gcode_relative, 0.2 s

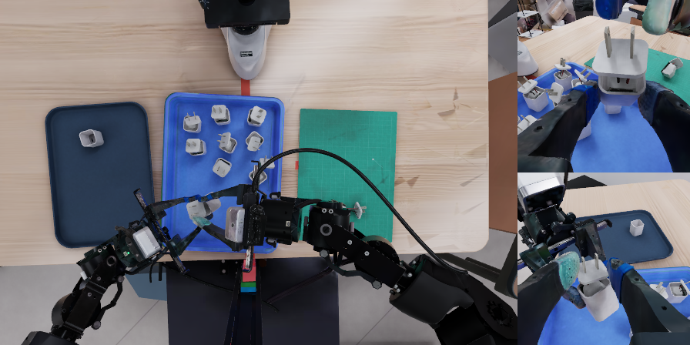R 228 71 209, 12 96 -26, 99 -13 -3, 27. L 226 77 153, 47 -88 -6, -88 -47 1, 31. Camera 298 -14 724, -3 -2 -100, -4 -100 2

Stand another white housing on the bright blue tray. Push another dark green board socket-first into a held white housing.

T1 G91 G1 X-3.8 Y-19.7 Z8.6 A-0.3 B-0.3 C-3.4 S27.2
T2 G91 G1 X-5.1 Y-11.3 Z-11.0 A3.4 B1.3 C-2.3 S0.0
